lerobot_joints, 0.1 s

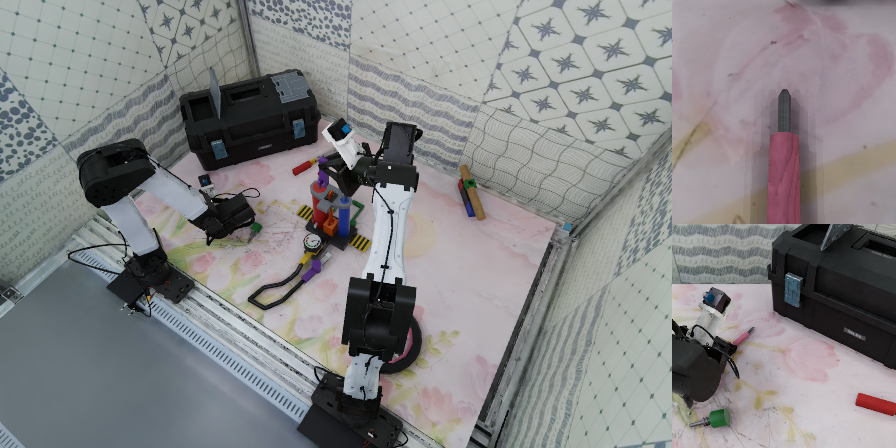R joints 22 99 97 -43 -58 -41, 339 -11 321, 1 93 -37, 100 -1 0, 12. L joints -27 92 23 -8 -57 -75, 251 331 13, 49 67 -56, 81 -59 0, 11. Camera -131 -339 964, 46 30 -84, 54 -84 0
{"right_j1.pos": 22.4, "right_j2.pos": 98.5, "right_j3.pos": 97.2, "right_j4.pos": -43.1, "right_j5.pos": -58.1, "right_j6.pos": -41.1, "right_grip.pos": 13, "left_j1.pos": -27.5, "left_j2.pos": 91.9, "left_j3.pos": 23.0, "left_j4.pos": -8.0, "left_j5.pos": -56.5, "left_j6.pos": -74.6, "left_grip.pos": 12}

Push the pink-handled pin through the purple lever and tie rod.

{"right_j1.pos": 21.7, "right_j2.pos": 100.6, "right_j3.pos": 98.6, "right_j4.pos": -43.7, "right_j5.pos": -58.5, "right_j6.pos": -41.9, "right_grip.pos": 0, "left_j1.pos": -27.8, "left_j2.pos": 81.8, "left_j3.pos": 26.3, "left_j4.pos": -21.5, "left_j5.pos": -56.5, "left_j6.pos": -75.0, "left_grip.pos": 0}
